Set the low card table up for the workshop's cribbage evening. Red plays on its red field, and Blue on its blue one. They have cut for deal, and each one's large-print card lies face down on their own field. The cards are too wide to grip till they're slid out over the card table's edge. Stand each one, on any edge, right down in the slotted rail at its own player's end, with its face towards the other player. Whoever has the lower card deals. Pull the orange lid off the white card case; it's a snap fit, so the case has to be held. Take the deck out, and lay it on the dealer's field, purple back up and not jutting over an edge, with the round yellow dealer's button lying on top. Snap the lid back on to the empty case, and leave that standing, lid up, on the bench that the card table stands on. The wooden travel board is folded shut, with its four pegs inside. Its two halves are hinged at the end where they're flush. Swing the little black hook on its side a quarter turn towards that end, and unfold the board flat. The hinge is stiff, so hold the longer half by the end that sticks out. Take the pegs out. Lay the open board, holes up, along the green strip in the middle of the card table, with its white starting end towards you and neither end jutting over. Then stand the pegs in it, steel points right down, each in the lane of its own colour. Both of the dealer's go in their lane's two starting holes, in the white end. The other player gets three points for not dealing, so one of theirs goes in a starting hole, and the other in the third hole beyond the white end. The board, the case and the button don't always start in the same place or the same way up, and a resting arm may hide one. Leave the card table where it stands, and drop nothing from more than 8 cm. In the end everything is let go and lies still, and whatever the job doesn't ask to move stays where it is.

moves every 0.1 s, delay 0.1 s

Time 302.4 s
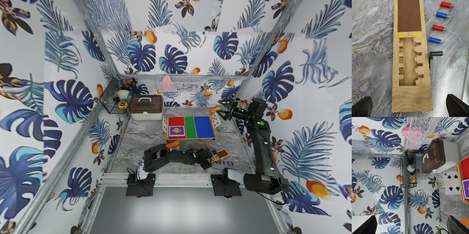C552 R568613363422515560517599497083 L565710313561575524534502406090

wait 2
L502500500
L504501501500500498500
L508506502
L511510503
L512515503
L515515503
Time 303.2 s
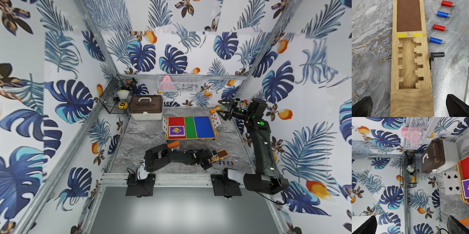C552 R568613363422515560517599496083 L566714313561576524534502406090

L517512504
L518511504500500497500
L516510504
L515510503499499498500
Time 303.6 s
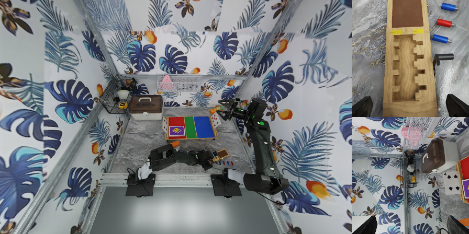C552 R568613363422515560517599496083 L569720314561576524534502406090

L512508502
L509505502
L506501501
L505499501
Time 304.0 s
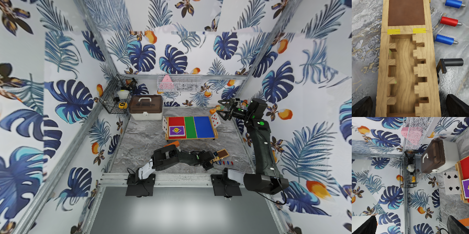C552 R568613363422515560517599496083 L571723314560576524535502406090

L505498501
L505498501
L504499501
L504499501
L503499501500500500460
